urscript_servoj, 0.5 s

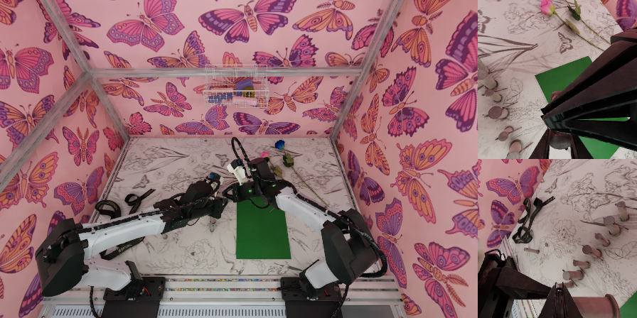R joints 32 86 56 -12 -37 20, 285 -6 174, 19 82 -54, 55 -54 -63, 6. L joints -51 80 49 -9 -4 -27, 262 -1 154, 53 -55 -65, -47 -82 31, 19. Camera -126 -62 882, 63 1 -78, 0 -100 -1
servoj([0.5610, 1.5001, 0.9691, -0.2012, -0.6400, 0.3539]) # right
rq_move(238) # right
servoj([-0.8966, 1.4014, 0.8579, -0.1609, -0.0751, -0.4749]) # left
rq_move(201) # left

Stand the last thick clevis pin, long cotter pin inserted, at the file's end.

servoj([0.5611, 1.5001, 0.9691, -0.2002, -0.6372, 0.3544]) # right
rq_move(206) # right
servoj([-0.8966, 1.4014, 0.8579, -0.1609, -0.0770, -0.4749]) # left
rq_move(255) # left
